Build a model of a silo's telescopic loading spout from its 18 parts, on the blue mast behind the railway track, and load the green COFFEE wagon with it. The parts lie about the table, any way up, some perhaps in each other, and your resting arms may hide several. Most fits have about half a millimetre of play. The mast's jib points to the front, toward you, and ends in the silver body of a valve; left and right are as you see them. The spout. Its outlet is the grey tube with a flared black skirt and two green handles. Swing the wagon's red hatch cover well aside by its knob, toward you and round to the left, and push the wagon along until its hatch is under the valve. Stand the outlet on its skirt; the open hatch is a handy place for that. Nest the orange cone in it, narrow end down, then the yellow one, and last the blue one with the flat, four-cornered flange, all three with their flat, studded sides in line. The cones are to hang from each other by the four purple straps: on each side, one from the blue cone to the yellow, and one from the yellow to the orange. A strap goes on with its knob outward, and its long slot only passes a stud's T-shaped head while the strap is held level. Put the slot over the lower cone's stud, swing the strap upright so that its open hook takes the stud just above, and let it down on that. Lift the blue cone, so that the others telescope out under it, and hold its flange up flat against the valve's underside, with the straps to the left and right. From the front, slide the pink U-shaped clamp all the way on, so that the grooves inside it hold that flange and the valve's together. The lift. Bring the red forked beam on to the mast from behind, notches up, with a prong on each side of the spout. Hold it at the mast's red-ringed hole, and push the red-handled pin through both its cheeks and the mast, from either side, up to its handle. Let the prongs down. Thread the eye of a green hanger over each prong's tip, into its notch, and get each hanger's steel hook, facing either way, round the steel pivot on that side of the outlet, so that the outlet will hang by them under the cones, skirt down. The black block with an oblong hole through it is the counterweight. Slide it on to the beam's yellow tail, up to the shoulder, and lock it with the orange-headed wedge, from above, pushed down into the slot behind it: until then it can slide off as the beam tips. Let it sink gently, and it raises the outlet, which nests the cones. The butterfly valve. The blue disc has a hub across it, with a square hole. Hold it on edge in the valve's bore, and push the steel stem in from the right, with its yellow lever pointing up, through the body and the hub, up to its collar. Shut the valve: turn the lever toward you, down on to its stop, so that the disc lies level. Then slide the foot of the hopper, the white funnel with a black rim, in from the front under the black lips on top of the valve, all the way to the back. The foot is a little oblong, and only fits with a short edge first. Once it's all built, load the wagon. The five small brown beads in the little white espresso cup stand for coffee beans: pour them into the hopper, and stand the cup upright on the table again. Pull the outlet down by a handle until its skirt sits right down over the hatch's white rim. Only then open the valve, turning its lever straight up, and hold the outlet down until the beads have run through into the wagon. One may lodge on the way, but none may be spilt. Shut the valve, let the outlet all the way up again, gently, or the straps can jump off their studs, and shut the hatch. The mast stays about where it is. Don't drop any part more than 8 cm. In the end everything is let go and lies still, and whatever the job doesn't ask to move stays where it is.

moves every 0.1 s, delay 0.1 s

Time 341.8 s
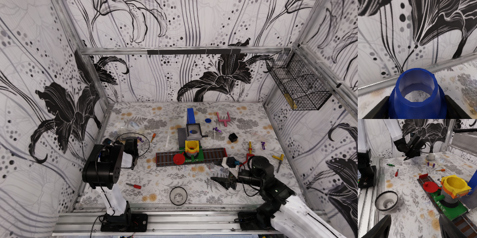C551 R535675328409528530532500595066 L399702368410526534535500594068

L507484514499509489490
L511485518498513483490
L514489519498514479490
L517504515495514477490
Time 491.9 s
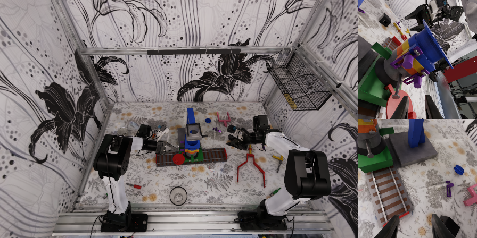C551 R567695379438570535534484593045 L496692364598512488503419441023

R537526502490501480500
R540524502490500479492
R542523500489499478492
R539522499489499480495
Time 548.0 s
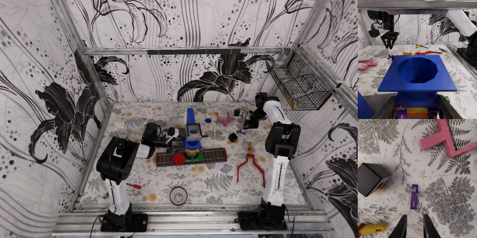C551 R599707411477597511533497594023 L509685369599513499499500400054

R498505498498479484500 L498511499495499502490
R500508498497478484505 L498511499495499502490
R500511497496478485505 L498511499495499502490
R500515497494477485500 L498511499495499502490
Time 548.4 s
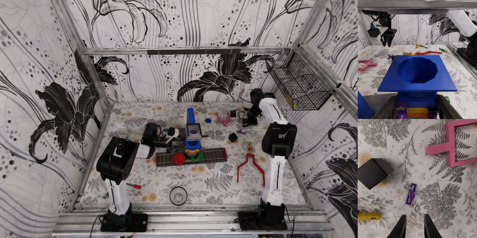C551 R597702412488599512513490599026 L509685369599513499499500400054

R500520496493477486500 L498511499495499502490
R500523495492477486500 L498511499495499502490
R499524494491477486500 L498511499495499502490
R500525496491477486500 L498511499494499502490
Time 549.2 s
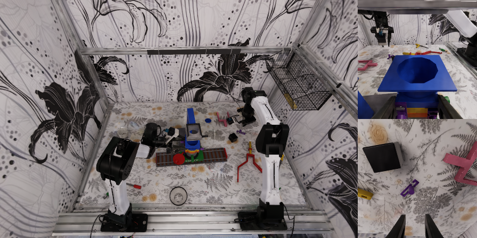C551 R595702413506599508470494595027 L509685369599513499499500400054

R503525495493497496500 L498511499495499502490
R502525495493498497500 L498511499495499502490
R502524496494498497500 L498511499495499502490
R501521496494499498500 L498511499494499502490
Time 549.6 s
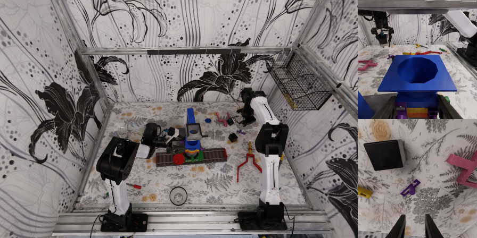C551 R596704413508599506467497594027 L509685369599513499499500400054

R500513497496499498500 L498511499495499502490
R499505498 L498511499495499502490
R498498499 L498511499494499502490
R499496500 L498511499495499502490
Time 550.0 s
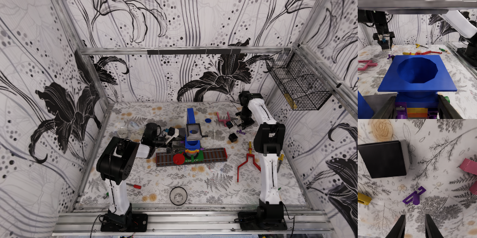C551 R596709412510600502466502594027 L509685369599513499499500400054

R500497500 L498511499494499502490
R500497500 L498511499494499502490
R501497501 L499511499495499502490
R500497501 L499511499495499502490
R500497501 L498511499495499502490
R500497501 L498511499494499502490
R500497501 L498511499495499502490
R500497501 L498511499495499502490
R502505502 L498511499494499502490
R503512502 L498511499495499502490
R503517503 L498511499495499502490
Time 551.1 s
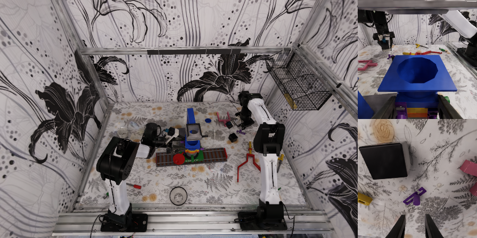C551 R596709411510599501466502594027 L509685369599513499499500400054

R504519502502501500500 L498511499494499502490
R504512504 L498511499495499502490
R504509504 L498511499495499502490
R504502507504501500500 L498511499495499502490
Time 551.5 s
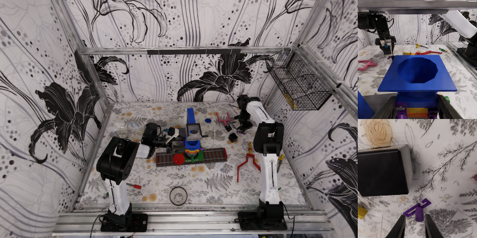C551 R596716410510600499466504594027 L509685369599513499499500400054

R504503506504501500500 L498511499494499502490
R504506504 L498511499494499502490
R504508502 L498511499495499502490
R504506503 L498511499495499502490
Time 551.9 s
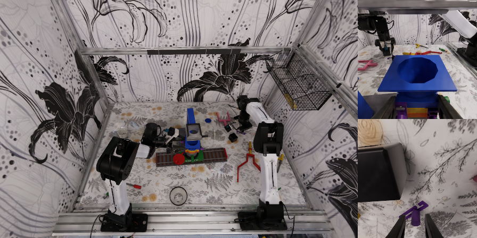C551 R595717411510600501466502594027 L509685369599513499499500400054

R504503503 L498511499494499502490
R504501503 L498511499494499502490
R504501501 L498511499495499502490
R504501500 L498511499495499502490
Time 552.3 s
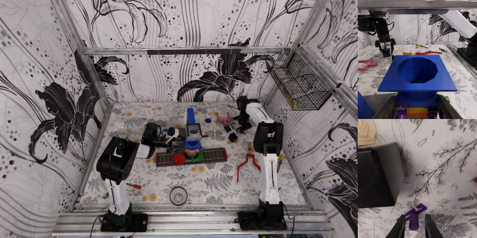C551 R595718412510599502466501594027 L509685369599513499499500400054

R504501500 L498511499495499502490
R504500500 L498511499495499502490
R504498501 L498511499495499502490
R503497501 L498511499495499502490
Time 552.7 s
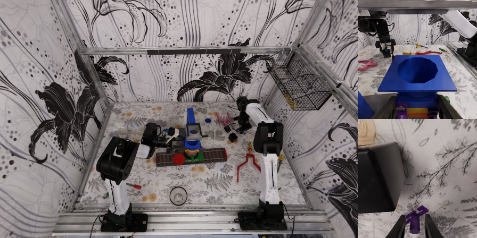C551 R596719412510599502466502594027 L509685369599513499499500400054

R502496501 L498511499494499502490
R500496501 L498511499495499502490
R499495501 L498511499495499502490
R499496501 L498511499494499502490
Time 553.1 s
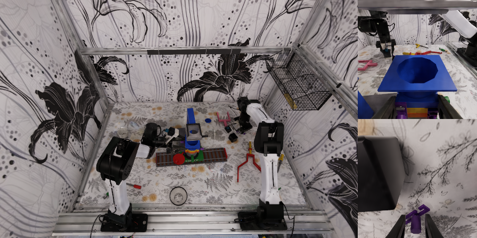C551 R597719412510599502466501594027 L509685369599513499499500400054

R499497501 L498511499495499502490
L498511499495499502490
L498511499495499502490
L498511499494499502490
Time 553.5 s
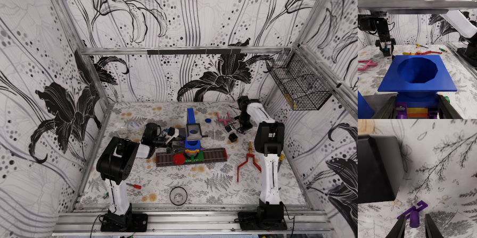C551 R597718412510599503466500594027 L509685369599513499499500400054

L498511499495499502490
L498511499495499502490
L498511499495499502490
L499511499495499502490
L498511499495499502490
L498511499495499502490
R500501500499500500472 L498511499495499502490
R500501499499500500472 L498511499494499502490
R500501500499500500489 L498511499494499502490
R500502499499500500490 L498511499495499502490
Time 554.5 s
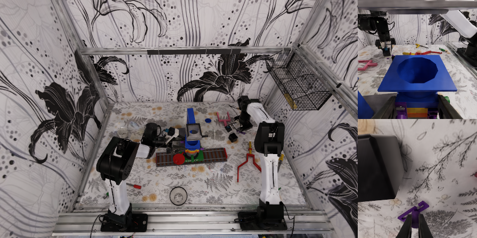C551 R597718412510599503466500594011 L509685369599513499499500400054

R500502500499500500490 L498511499495499502490
R500504499 L498511499494499502490
R500496499 L498511499495499502490
R500489499 L498511499495499502490
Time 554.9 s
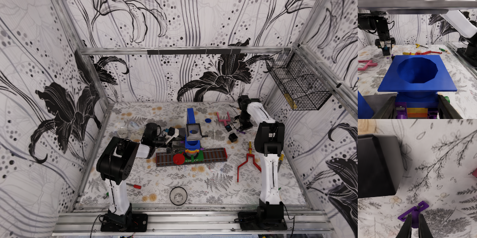C551 R597717412510599503466500594011 L509685369599513499499500400054

R500475499 L498511499495499502490
R500467497 L498511499494499502490
R500479494497500499490 L498511499494499502490
R500496490495500499490 L498511499495499502490
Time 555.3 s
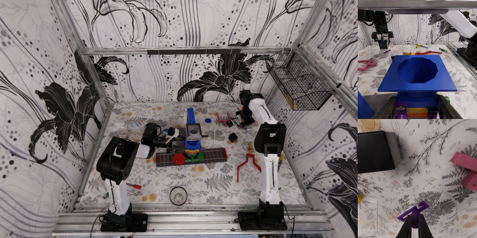C551 R597706415510599508466496594011 L509685369599513499499500400054

R500510488493500500490 L498511499495499502490
R500512491494500500490 L498511499494499502490
R500512494496500500490 L498511499494499502490
R500511496497500500490 L498511499495499502490
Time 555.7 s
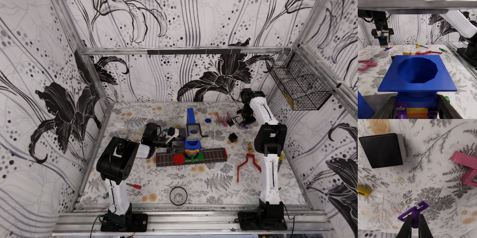C551 R597704413510599505466498594011 L509685369599513499499500400054

R500510497 L498511499495499502490
R500508499 L498511499495499502490
R500505500 L498511499494499502490
R500502501 L498511499495499502490
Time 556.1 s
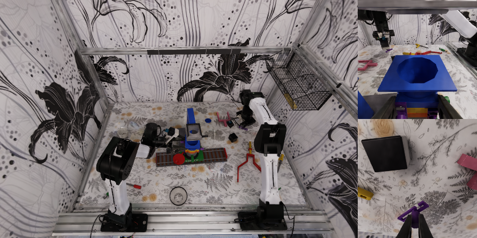C551 R597707412510599502466501594011 L509685369599513499499500400054

R500500502 L498511499495499502490
R500500502 L498511499495499502490
L499511499495499502490
L499511499495499502490
